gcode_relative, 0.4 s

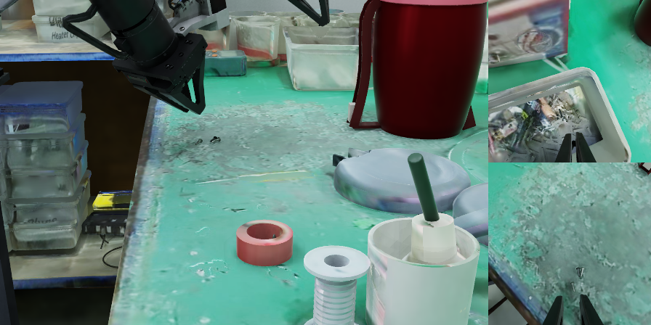R 382 35 56, 39 44 -81, 74 -68 -1, 17. L 590 350 114, 46 -25 -85, -42 -91 4, 6. Camera 420 -713 256, 3 94 -35, 100 -4 -1

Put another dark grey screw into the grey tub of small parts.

T1 G91 G1 X-0.3 Y0.9 Z-6.5 A0.0 B0.3 C0.0 S17.7
T2 G91 G1 X1.6 Y3.7 Z-5.4 A0.1 B-0.2 C1.3 S3.3
